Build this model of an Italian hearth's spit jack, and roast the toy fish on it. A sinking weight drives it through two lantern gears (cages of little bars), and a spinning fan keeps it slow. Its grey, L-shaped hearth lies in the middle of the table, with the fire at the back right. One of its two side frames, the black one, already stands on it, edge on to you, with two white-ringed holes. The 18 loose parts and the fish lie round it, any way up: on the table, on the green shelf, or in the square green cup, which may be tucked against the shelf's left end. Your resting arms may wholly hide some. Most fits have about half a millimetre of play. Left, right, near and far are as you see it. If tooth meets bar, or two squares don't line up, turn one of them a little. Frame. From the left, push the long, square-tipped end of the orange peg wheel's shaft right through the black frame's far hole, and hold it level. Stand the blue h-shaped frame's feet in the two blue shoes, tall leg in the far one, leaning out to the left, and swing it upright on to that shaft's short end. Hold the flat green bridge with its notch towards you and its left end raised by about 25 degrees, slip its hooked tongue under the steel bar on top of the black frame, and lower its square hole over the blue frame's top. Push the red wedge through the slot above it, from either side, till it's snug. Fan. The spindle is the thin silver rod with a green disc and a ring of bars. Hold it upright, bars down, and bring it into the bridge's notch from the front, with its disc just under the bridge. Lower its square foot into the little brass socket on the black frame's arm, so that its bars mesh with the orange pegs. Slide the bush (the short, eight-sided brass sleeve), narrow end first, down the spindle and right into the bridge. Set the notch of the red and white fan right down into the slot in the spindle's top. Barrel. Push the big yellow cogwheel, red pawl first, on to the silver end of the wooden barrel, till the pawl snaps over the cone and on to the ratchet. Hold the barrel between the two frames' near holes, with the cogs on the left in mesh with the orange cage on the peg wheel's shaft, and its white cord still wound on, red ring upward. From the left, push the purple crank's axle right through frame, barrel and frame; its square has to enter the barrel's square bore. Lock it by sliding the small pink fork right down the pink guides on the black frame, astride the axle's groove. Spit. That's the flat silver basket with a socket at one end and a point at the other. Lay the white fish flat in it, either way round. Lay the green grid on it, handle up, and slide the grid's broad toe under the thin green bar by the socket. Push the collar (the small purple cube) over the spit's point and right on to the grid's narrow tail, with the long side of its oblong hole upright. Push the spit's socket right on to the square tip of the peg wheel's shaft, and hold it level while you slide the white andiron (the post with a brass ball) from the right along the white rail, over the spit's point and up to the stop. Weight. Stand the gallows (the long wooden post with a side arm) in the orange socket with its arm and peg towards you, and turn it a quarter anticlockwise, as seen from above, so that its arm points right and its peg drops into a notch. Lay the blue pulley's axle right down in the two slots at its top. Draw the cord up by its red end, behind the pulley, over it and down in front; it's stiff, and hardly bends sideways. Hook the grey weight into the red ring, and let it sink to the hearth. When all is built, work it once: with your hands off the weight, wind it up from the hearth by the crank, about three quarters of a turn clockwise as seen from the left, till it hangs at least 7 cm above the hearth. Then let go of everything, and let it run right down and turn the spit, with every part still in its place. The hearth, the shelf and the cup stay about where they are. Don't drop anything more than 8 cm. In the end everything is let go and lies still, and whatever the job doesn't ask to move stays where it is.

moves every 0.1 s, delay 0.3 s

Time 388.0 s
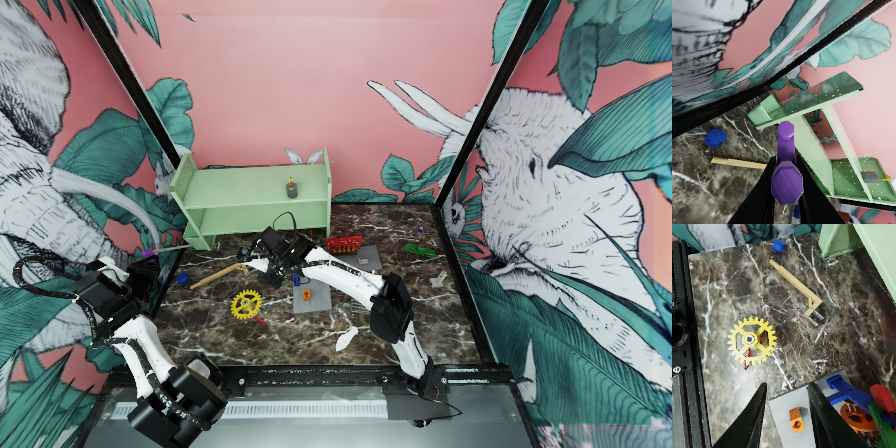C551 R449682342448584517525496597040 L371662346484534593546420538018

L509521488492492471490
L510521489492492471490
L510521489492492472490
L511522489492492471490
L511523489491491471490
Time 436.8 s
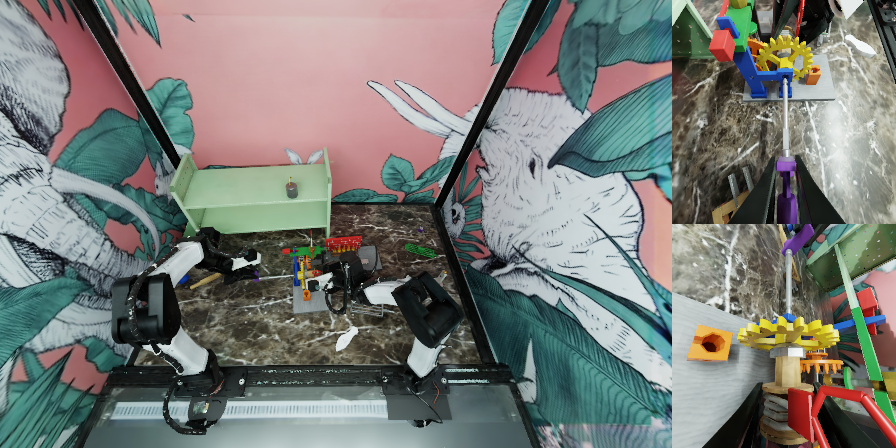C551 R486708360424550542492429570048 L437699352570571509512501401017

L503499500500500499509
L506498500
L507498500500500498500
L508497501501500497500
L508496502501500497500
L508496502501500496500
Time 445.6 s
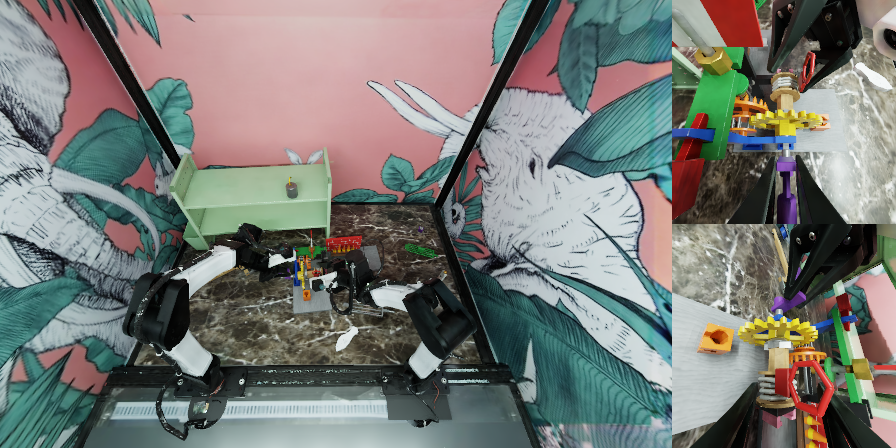C551 R490702358423548543494428569059 L465699355570571509513500401018

R506501494
R503503494
R503504494
R503503494
R502502494
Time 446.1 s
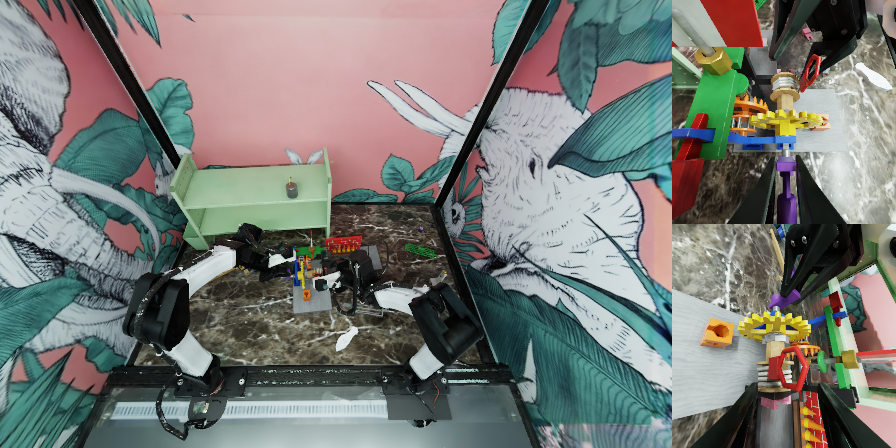C551 R492700358424547544495427568059 L465699355570571509513500401018

R501500496
R500500498
hold
hold
L502498499
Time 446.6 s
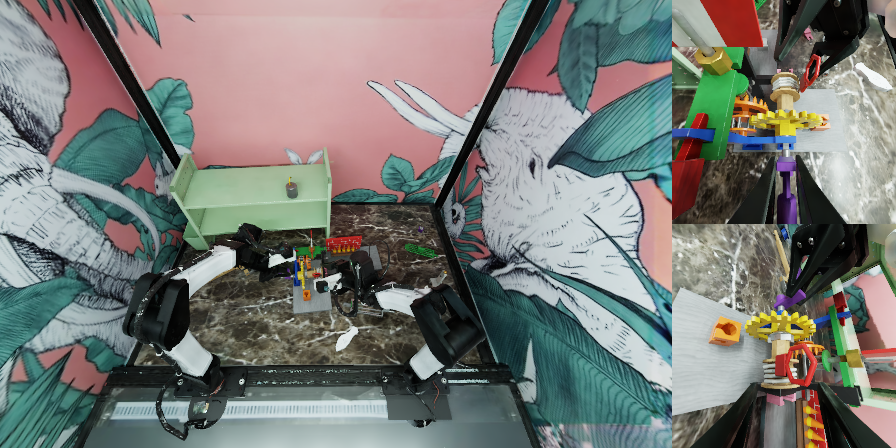C551 R493701356423548543493427568059 L465699355570571509513500401018

L505497499501501499500
L507496499
L508496499501501498500
L510495499501502498500
L512494500502502497500
L512493500502502497500
L513493500501502497500
L514493500501502496500
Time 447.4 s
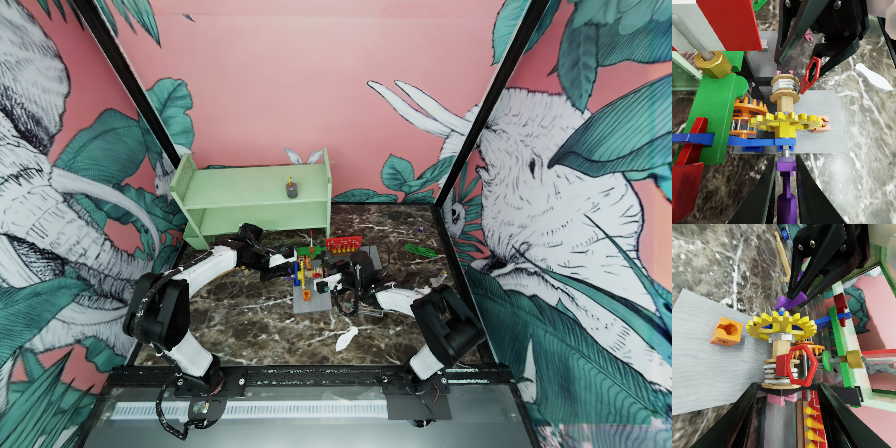C551 R493701356423548543493427568059 L466699355570571509512501401018

L514493500501502496500
L517493500501502497500
L519493501501502497500
L518493501501501497500
L518493501502502497500
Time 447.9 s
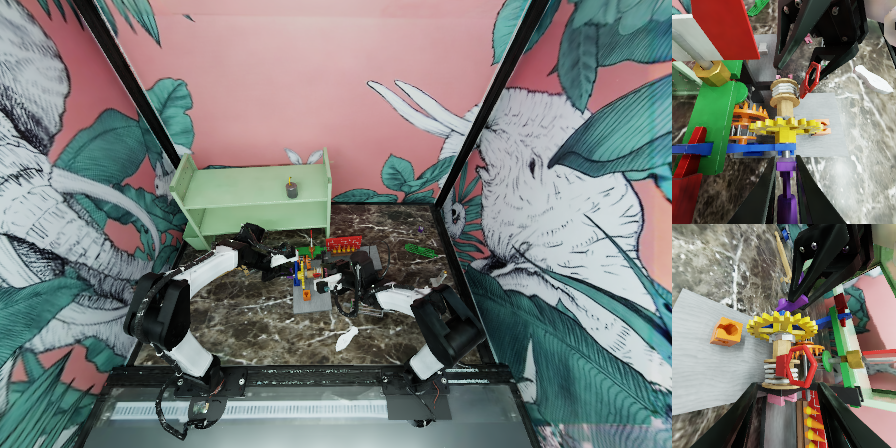C551 R493701356423548543493427568059 L467698355570570510512502401018

L518492501502502497500
L515494501502502497500
L512496501502501498500
L510497502501501498500
L508499501501500500500
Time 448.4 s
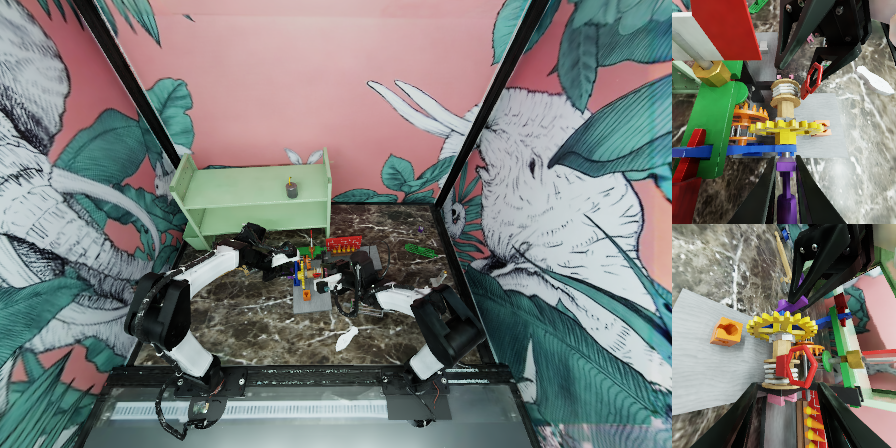C551 R493701356423548543493427568059 L467699356569571510513501401018

L506500501500500501500
L505501501
L506501501
L506501501
L506501501
L506501501
L506500501
L505501501
L505501501
L505500501
L505500501
L502500501
hold
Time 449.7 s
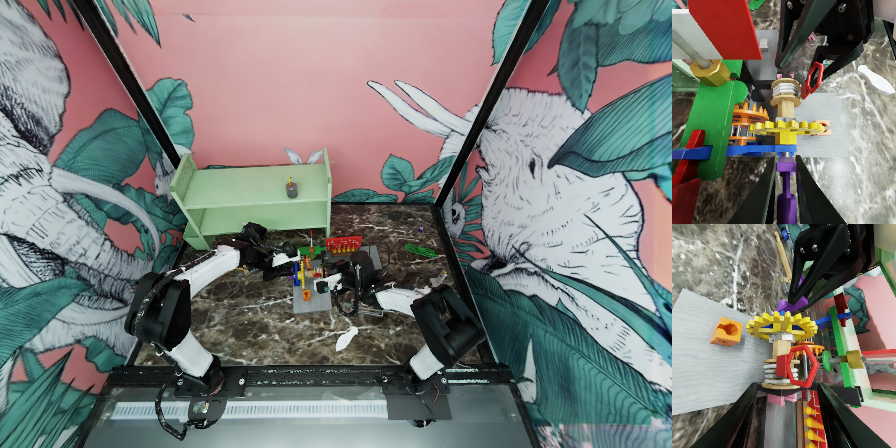C551 R493701356423548543493427568059 L468699356568572510513501401018

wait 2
L498501500502499500500
L497503499504499501500
L496505498506500501500
L494506497507500501500
L494503500507500501500
L495500502506499501500
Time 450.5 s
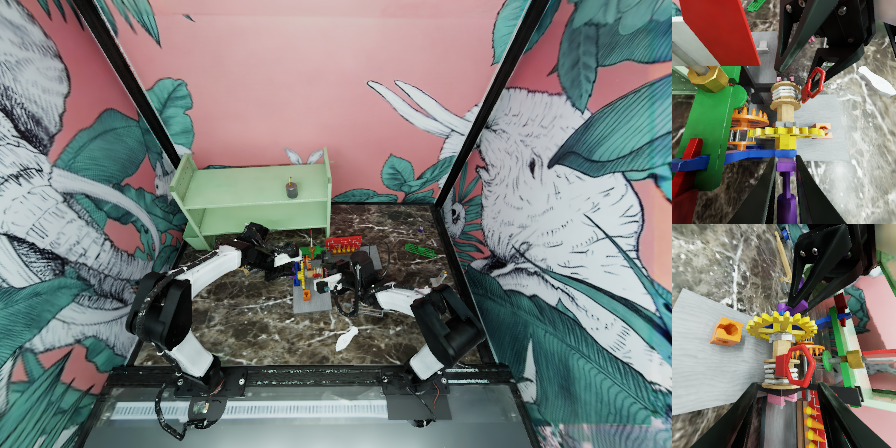C551 R493701356423548543493427568059 L469699356569572510513502401018

L495500503505499501500
L495498505506499501500
L496496507507499500500
L496496507507499500500
L496494509508499500500
L496492511509499500500
L496491511509499500500
L497491510506499499500
L498490509503500498500
L498490507500500497500
L500489506497501497500
L501489503494502496500
L502489502493502495500
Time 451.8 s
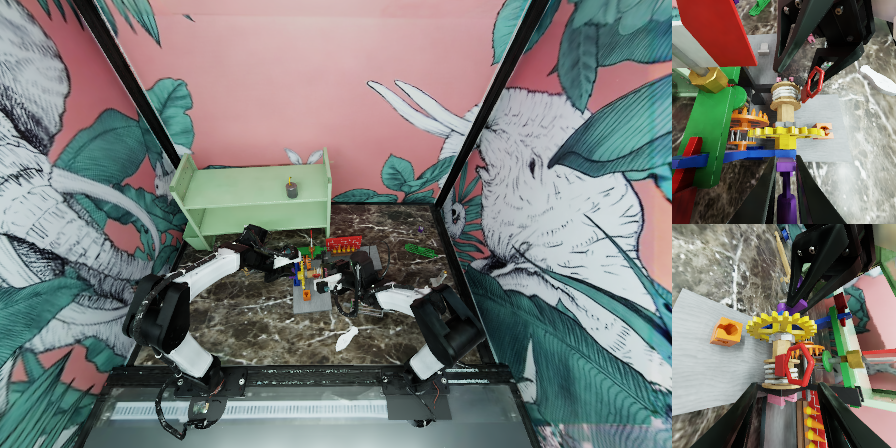C551 R493701356423548543493427568059 L469699356569571512513504401018

L502491499495502495500
L502493496497502496500
L501493496499502496500
L500495494498502497500
L500497493497502497500
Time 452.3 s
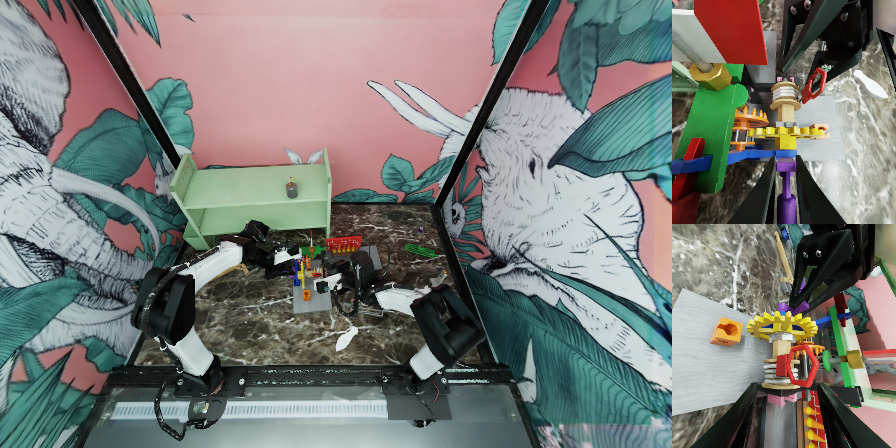C551 R493701356423548543493427568059 L469699356569572506513495401018

L499499491496502498500
L499501489495502498500
L499500491498501498500
L499499494502501498500
L498498496505501499500
L498497498508501499500
L501497499507501499500
L504496499506501499500
L506494500505501498500
L508492500506502497500
L509492500506502497500
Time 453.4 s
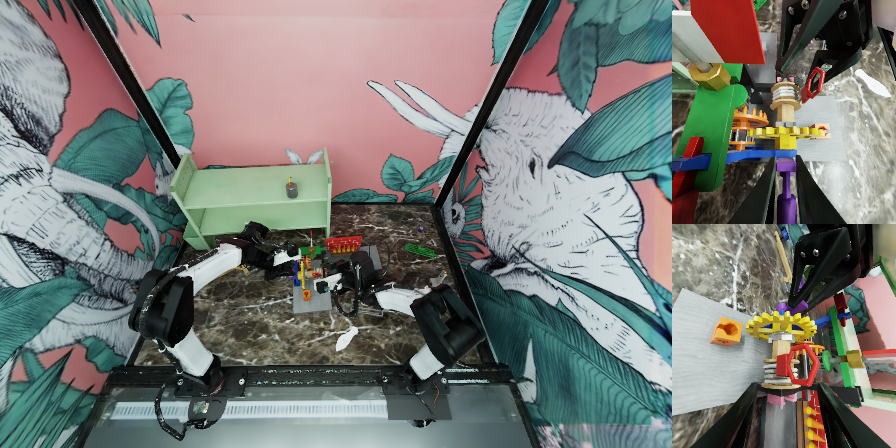C551 R493701356423548543493427568059 L469699356570571507513498401018

L511490500506503496500
L513488500507504495500
L513488500507504494500
L513488500507504494500
L513488500507504494500
L511490500507503496500
L508491501506502497500
L507492501506502497500
L504494501506501498500
L502496501505500499500
L500498501505500501500
L498500501504499502500
L498500501504499502500
L498499501504499502500
L498500501504499502500
L498499501504499502500
L498499501504499502500
L498499501504499502500
L498500501504499501500
L498500501
L498500502
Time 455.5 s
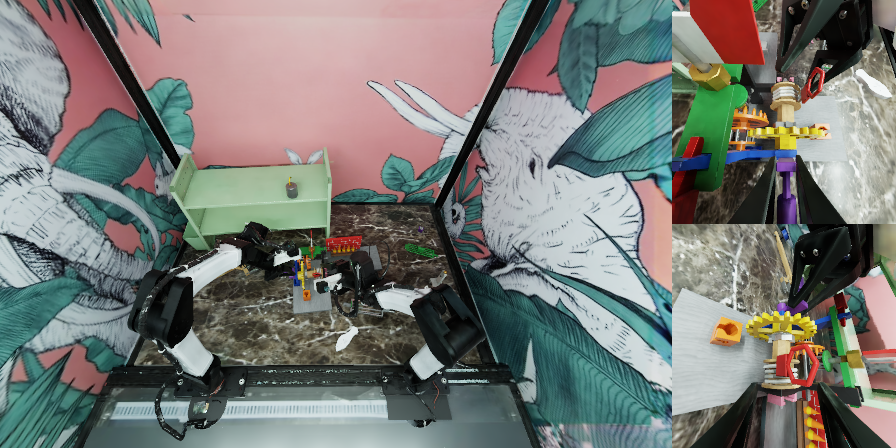C551 R493701356423548543493427568059 L469699356569572508513499401018

L498500502
L498500502
L498500502
L499500502
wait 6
R508493497494505500500 L499500501500500501518
R516487494487509501500 L499500501500500501518
R523481491482513502500 L496493499500500500511
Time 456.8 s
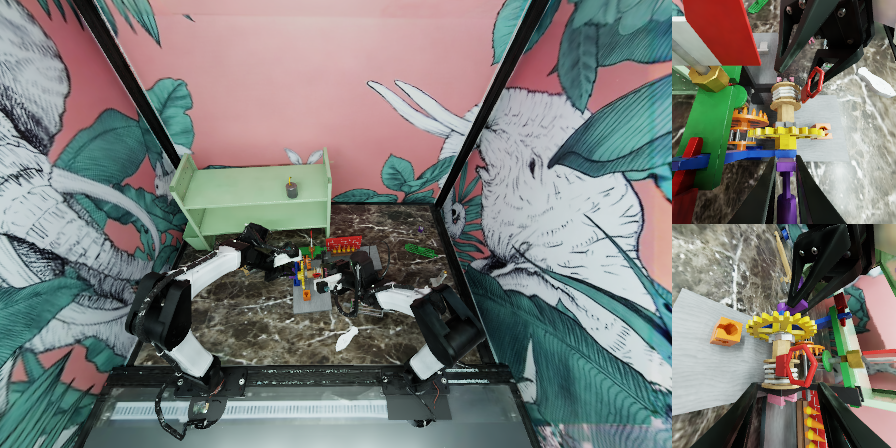C551 R493701356423548543493427568058 L469699356569572510513501401018

R526477490480516503500 L493486495500500500500
R526480490478516503500 L488481493
R526484490476517503500 L483479492
R526485491476517503500 L479481492497501501500
R526484490476517503500 L479484489495502501500
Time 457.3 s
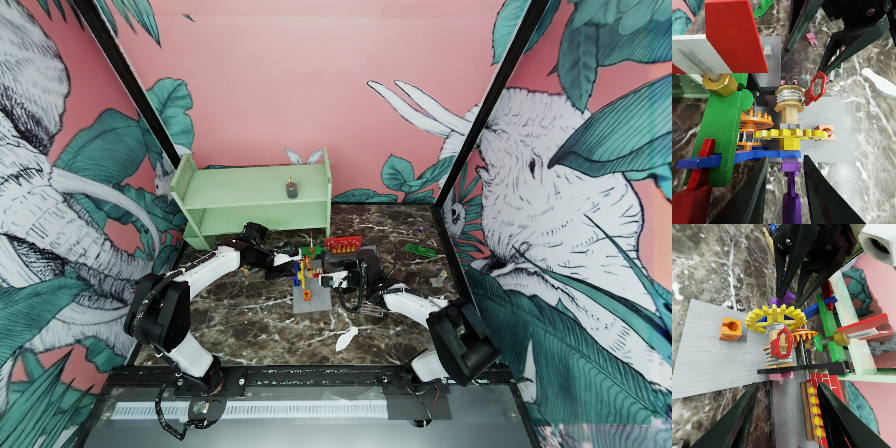C551 R500697354427552545504438578058 L469696357569571513514505401035

R526485490476518504500 L486490487494503500500
R526486490477518504500 L493495486494504500500
R525488490477518504500 L499499486494504499500
R525488490478518503500 L501499488495504498500
R524488490478518504495 L501499490496503498500
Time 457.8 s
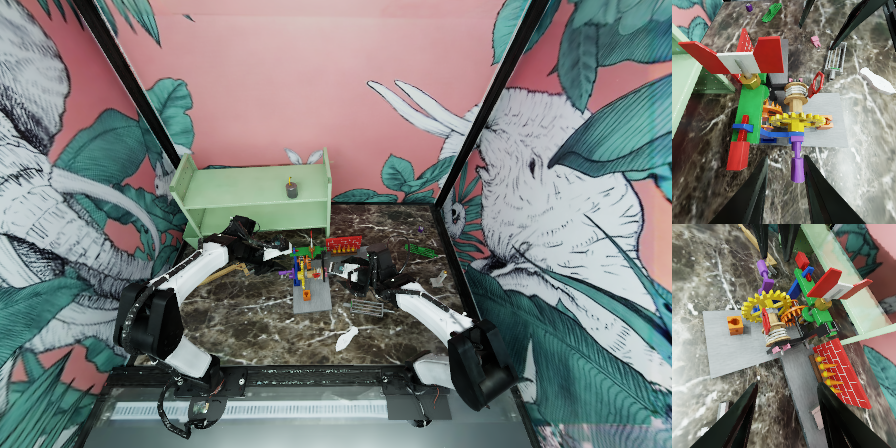C551 R510692352435561545525461589058 L462689358568571517516508402035

R525488490479518504495 L501498491496503498500
R525490490479519504500 L500498492496502498500
R524490490479519504500 L500499495497501499500
R523491490480519504500 L500500497
R523491491480519504500
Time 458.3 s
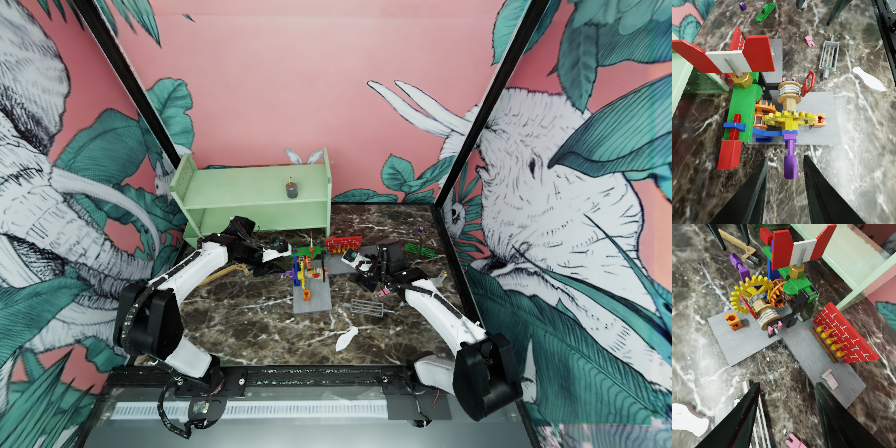C551 R520690351443570543547486587054 L462689356569572513514505401035

R522493491481519503500
R522494492481519503500
R521497492480519503500
R521499492480520503500
R520501492480520503500
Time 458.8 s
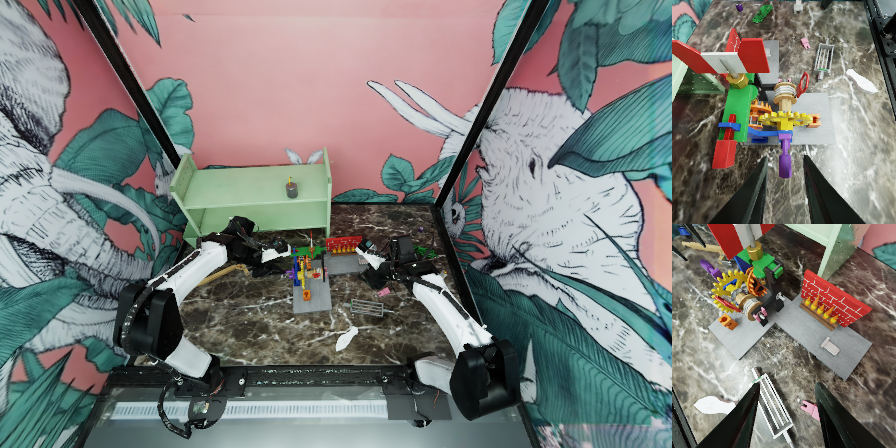C551 R530688350451578539570508571054 L462689354569571511513503401035

R520501492480520503500
R520502493480520503500
R519502493480520503500
R518503492481521503500
R517503492481521502500
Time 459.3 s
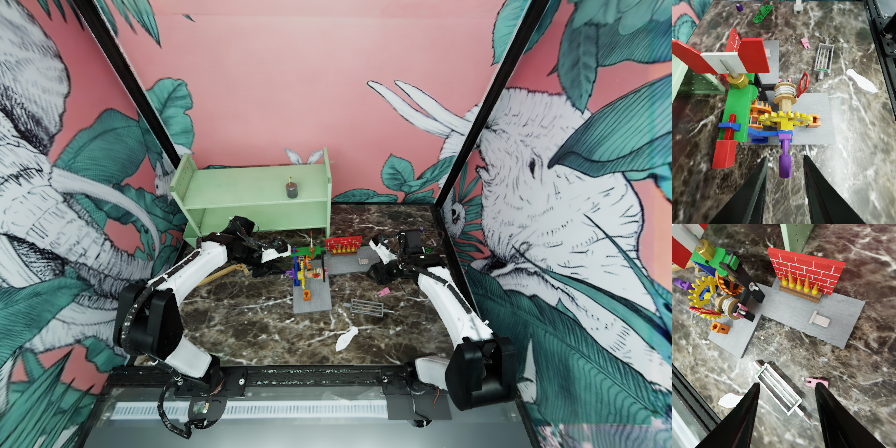C551 R537689350457583535584523549054 L462689354569571511513503401035

R516504493482521502495
R516504494482521502495
R516505494482521502500
R515505494482522501500
R514506494482522501500
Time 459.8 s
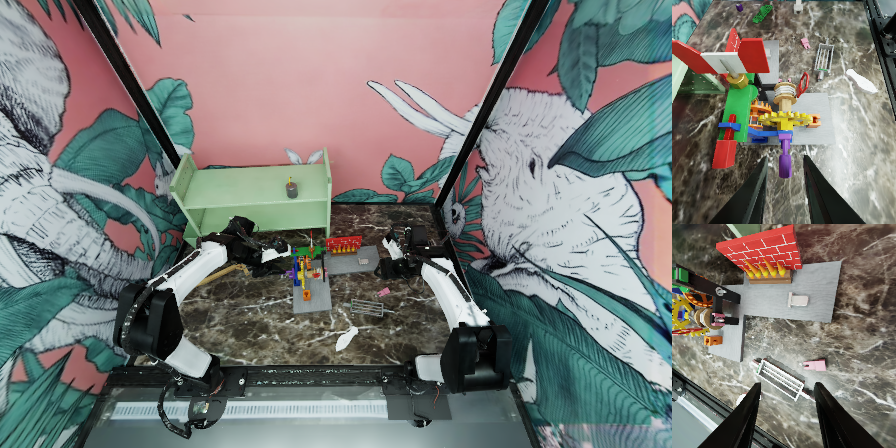C551 R544691350463589527593533519051 L462689354569571511513503401035

R513507493482522501500
R512507493482522501500
R512507493482522501500
R510507493482523500500
R510508493482523500500
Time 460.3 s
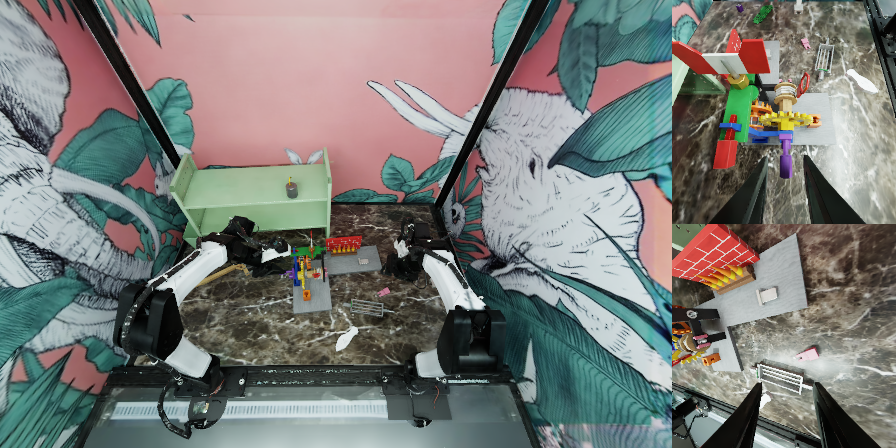C551 R550695351468593519593535486049 L462689355569571511513503401035

R506504492486516500500
R506504492487515500500
R505503492488514500500
R505504492488514500500
R504504492488514499500
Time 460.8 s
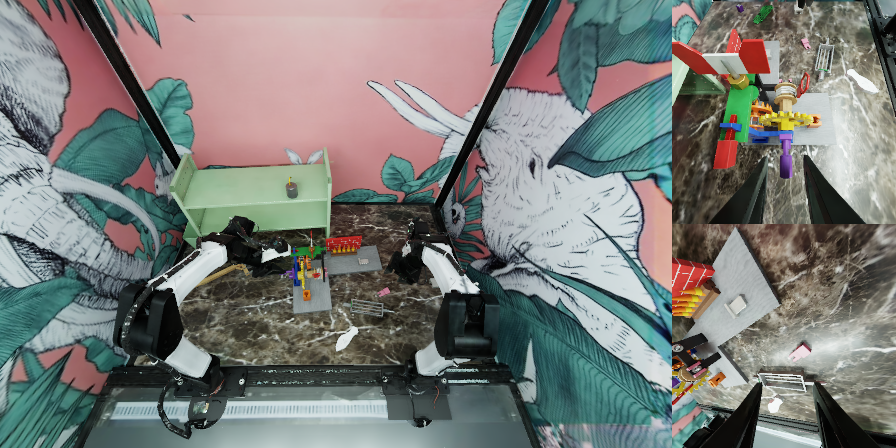C551 R554700351472595510585530456049 L462689355569571511513503401035

R503504492488514499500
R503503493488514499500
R502502492489511500500
R501499491491507500500
R501497491494503500500
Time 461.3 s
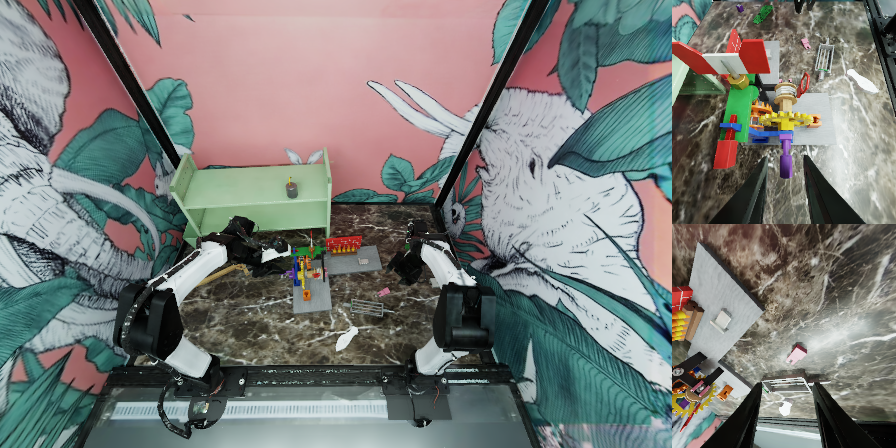C551 R555703352474596507576525440049 L462689355569571511513503401035

R500496491495501500500
R500495491495500500500
R500496491495500500500
R500496492496500500500
R500499493497499500500
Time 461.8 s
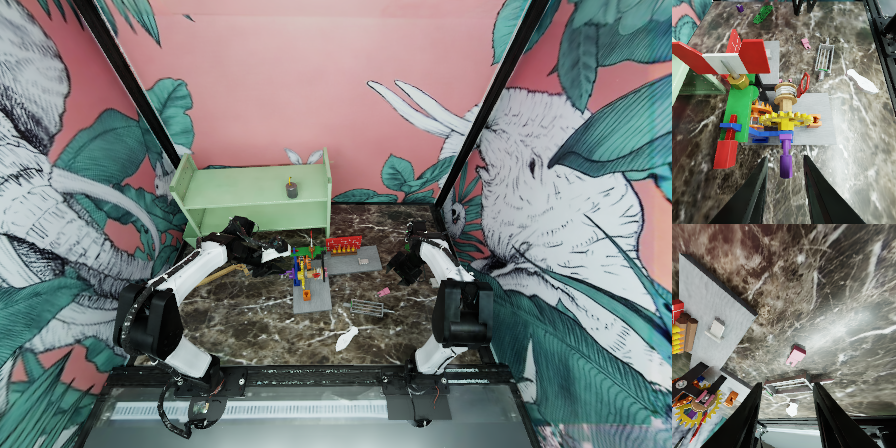C551 R556704352474597504571522433049 L462689355569571511513503401035

R500500495
R500500498
hold
hold
R500505501496506499495
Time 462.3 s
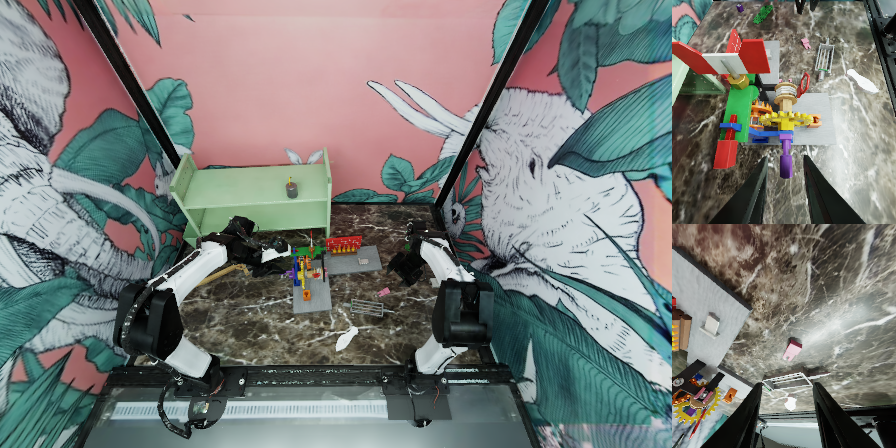C551 R556703350474597500571519432049 L462689355569571512513503401035

R500510501492512499495
R500513500489517498500
R499514498489518498500
R499511498490517498500
R498509498491516498500
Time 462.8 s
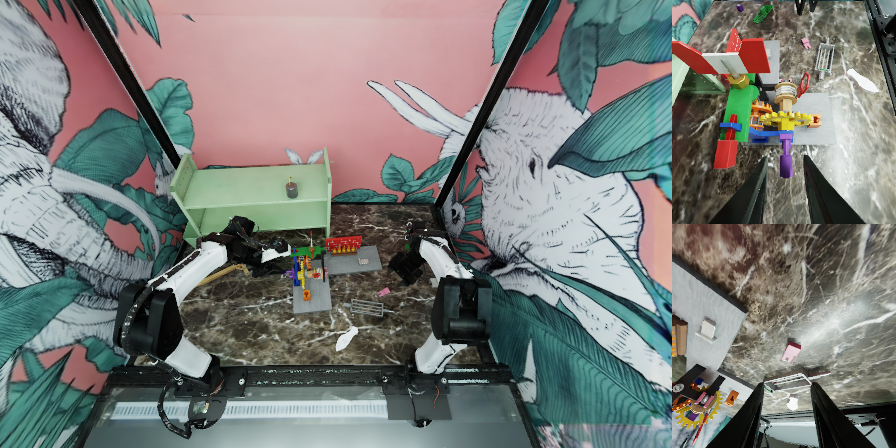C551 R556705350475597498567516428045 L462689355569571512513503401035

R497508498492515498500
R497509497492515498500
R496508496492513498500
R496506497494509498500
R497503498496505499500
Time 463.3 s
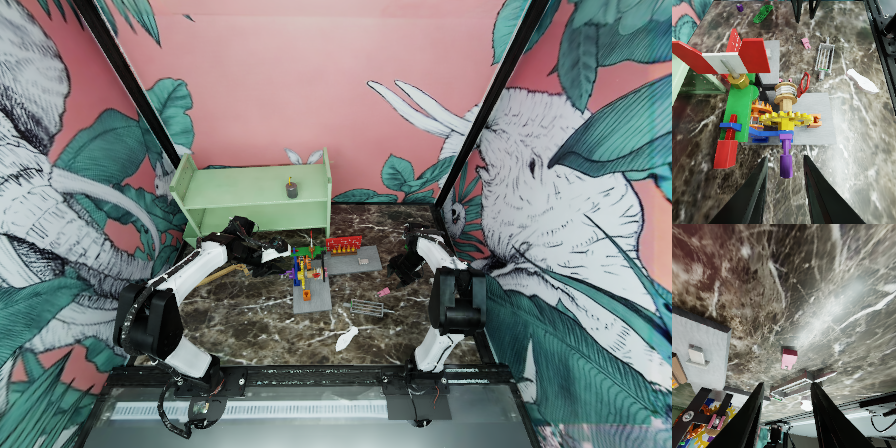C551 R556709351476597491552505415045 L462689355569571512513503401035

R497501498498503499500
R497500497
R497501497
R498501497
R499501497
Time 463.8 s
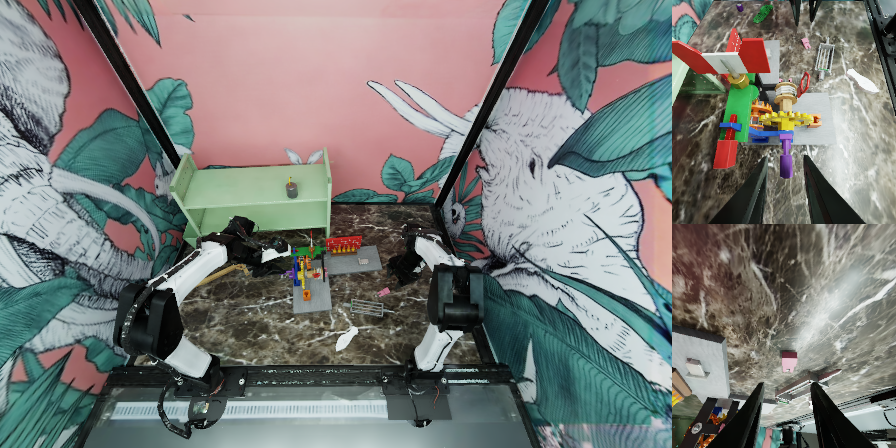C551 R556711351476597489544501410045 L462689355569571512513503401035

R500501497
R500501497
R500501498
R499501498
R500501498
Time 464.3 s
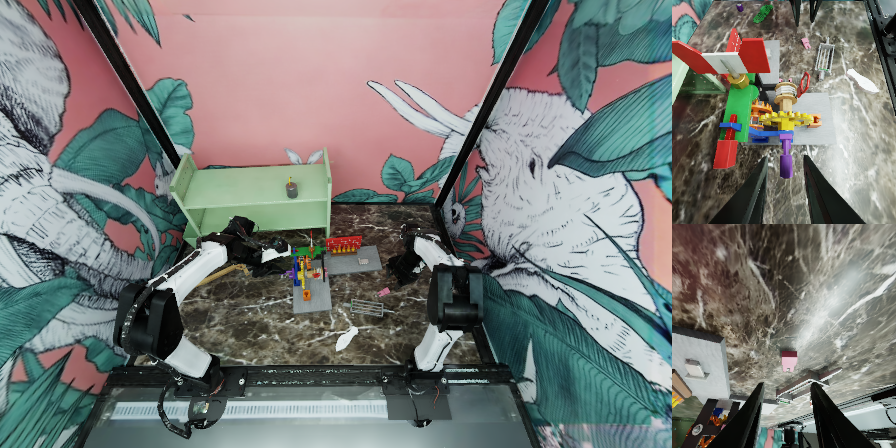C551 R555711350477597489543500410045 L462689355569571512513503401035

R500501498
R500501498
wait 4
R497509498500500501500
R495516496499501502500
R493520496
R493516502502501503500
R493515506503501503500
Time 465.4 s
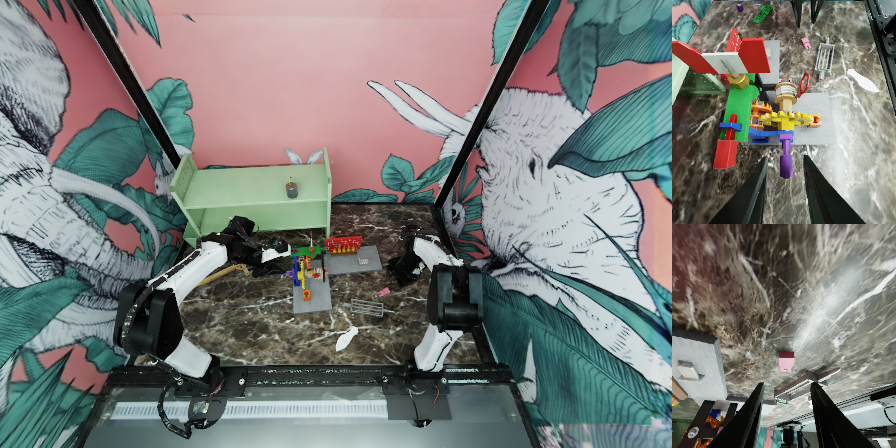C551 R555712348477596487543498410045 L462689355569571512513503401035

R493514507503501502500
R493513507503501502500
R493512506502501502500
R494511506502502502500
R495511505502502502500
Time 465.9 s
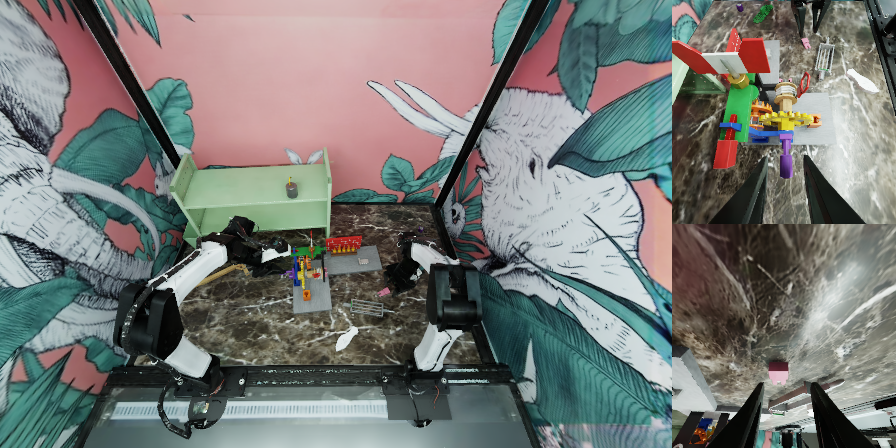C551 R554718346476596486543497410045 L462689355569571512513503401035

R494511504
R495508505
R495505506
R496503506
R497503505
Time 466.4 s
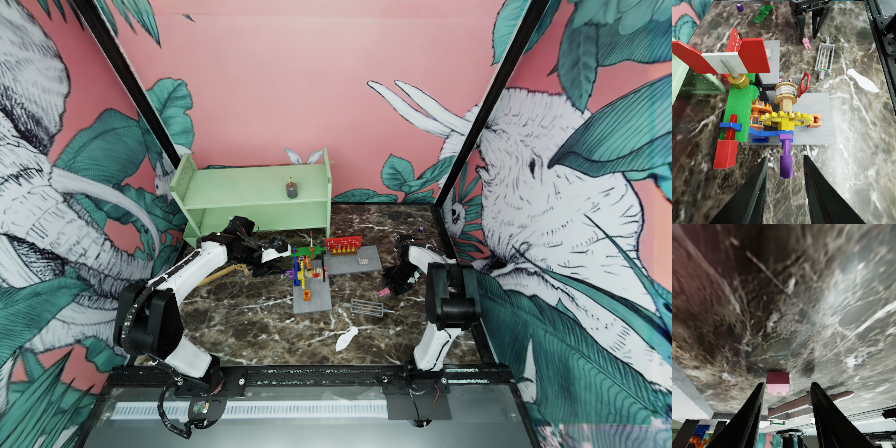C551 R553722346476596486543498410045 L462689355569571512513503401035

R497503505
R497503504
R497502504
R498501503
R499500502
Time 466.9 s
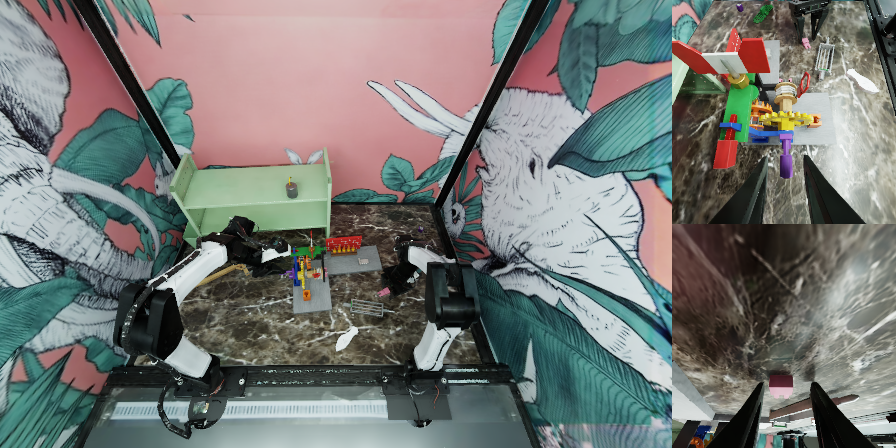C551 R552723347475596487542499409045 L462689355569571512513503401035

hold
hold
R500500500500499500460
R500500500500499500460
R500500500500500500476
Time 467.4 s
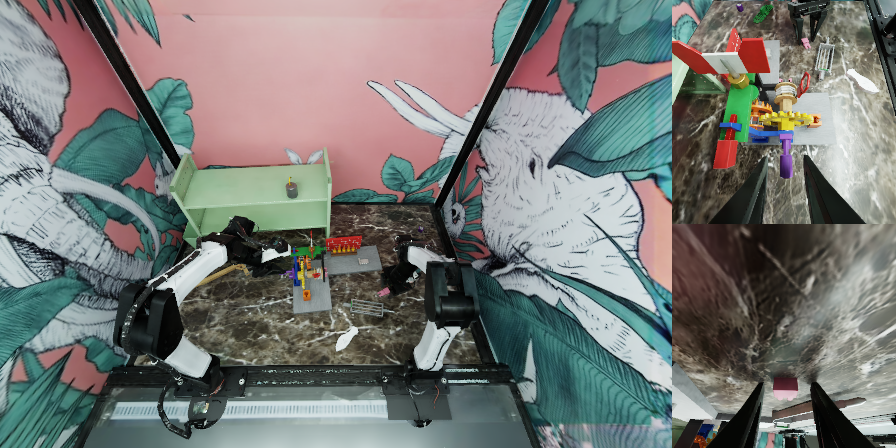C551 R552723347474596488542500409045 L462689355569571512513503401035

R500499500500500500480
R500499500500500500480
R500499500500500500480
R500488501
R500477501
R500466501
R500459501
R500466498
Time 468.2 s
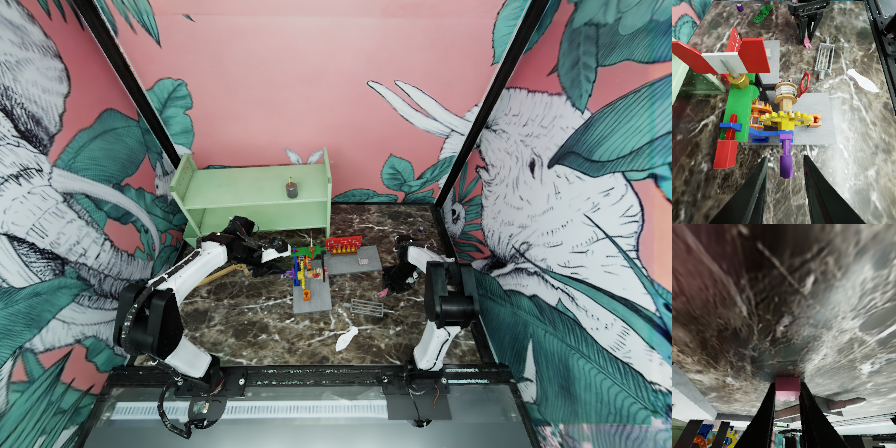C551 R552722347474596487542499409021 L462689355569571512513503401035

R500476496
R500486495
R500490497
R500490499
R501491501
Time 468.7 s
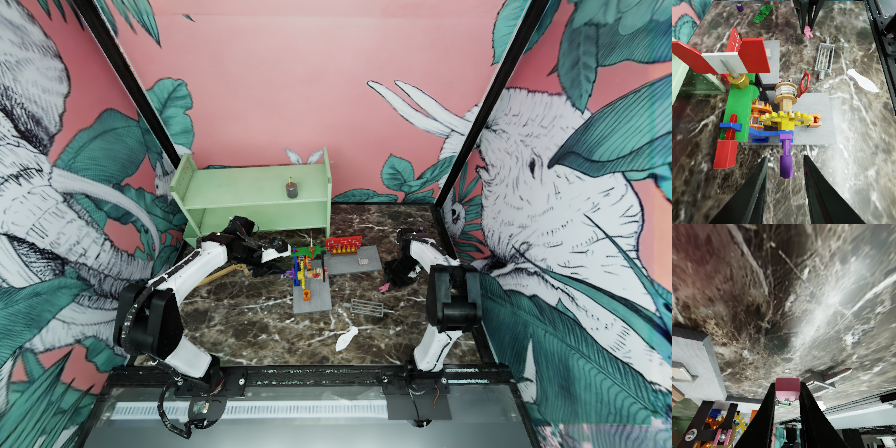C551 R552714348474596487542499409021 L462689355569571512513503401035

R501492502
R501496502
hold
hold
hold
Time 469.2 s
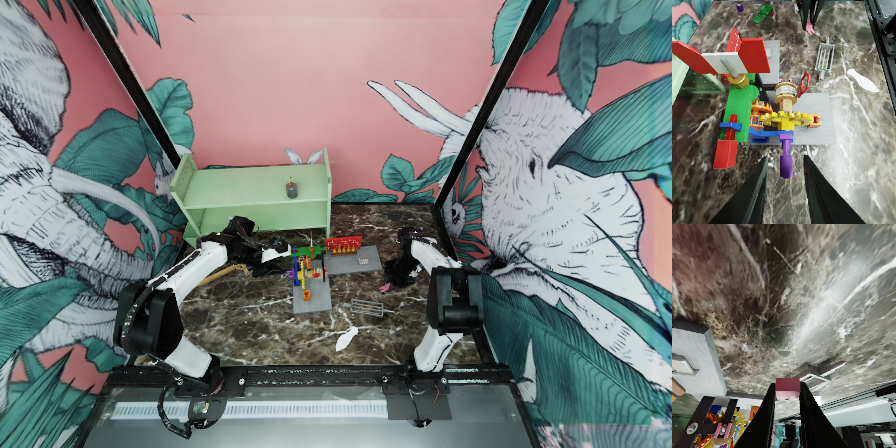C551 R552711347474596488542500409021 L462689355569571512513503401035

R501497501503494503490 L504503493503504500500
R501493501507488506490 L507505486507508500500
R498490502510482509490 L509507480510511500500
R496488502512480511490 L510505475512513500500
R493489501512478511490 L511500478515514500500
R490490501512477511490 L510499480516514499500
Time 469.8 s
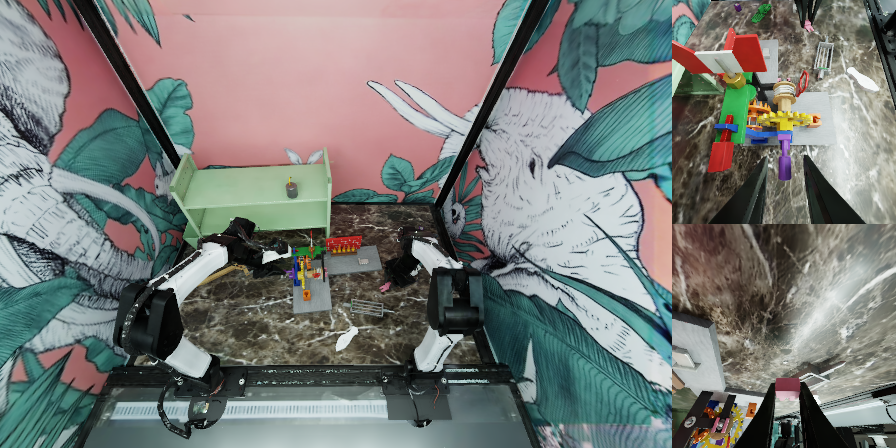C551 R552710348472595489547503412021 L462691353569571510511504401035

R488491501513477511490 L510502480516514500500
R487491502513477512490 L509504479515513500500
R485490502514477512490 L506501486512510500500
R484491503514477512490 L503499493509506500500
R482490504516477512490 L501498499507503499500
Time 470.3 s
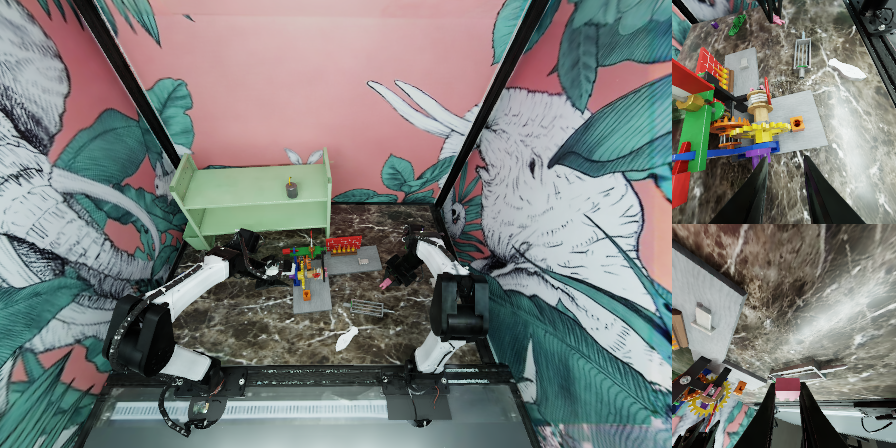C551 R549705349463593495566522428021 L467693344571570508495517402035

R481490505516477512490 L500499499505502500500
R480489507517477512490 L500499497504502500500
R479490508518478512490 L500498497503502500500
R476489509519477512490 L500499497
R475488510520478512490 L500500498
